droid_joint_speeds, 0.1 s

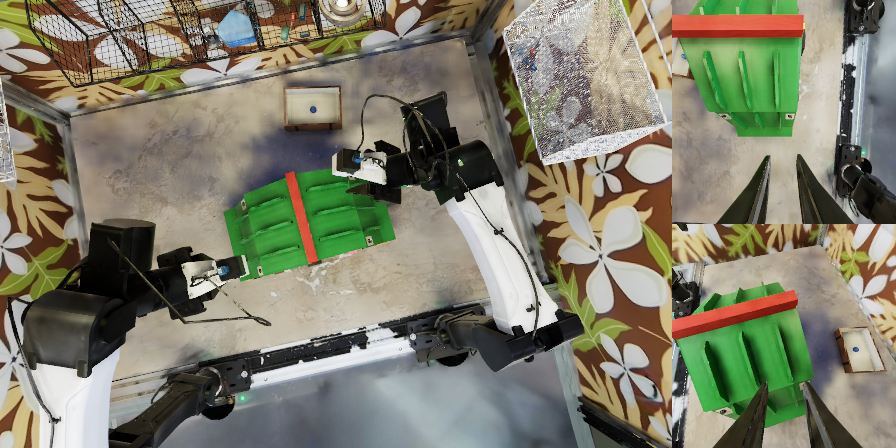R joints 8 101 99 -66 -43 -59, 370 -129 249, 14 71 -69, 97 -23 -4, 35. L joints -21 91 104 -92 23 64, 252 137 283, 3 -42 -90, -100 -6 -1, 27. Camera 248 -70 867, 8 -2 -100, -21 -98 0

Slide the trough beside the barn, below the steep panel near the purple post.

[-0.08, 0.09, 0.03, 0.37, 0.28, 0.64, 0.63, 0.00, 0.00, 0.00, 0.00, 0.00, 0.00, 0.70]
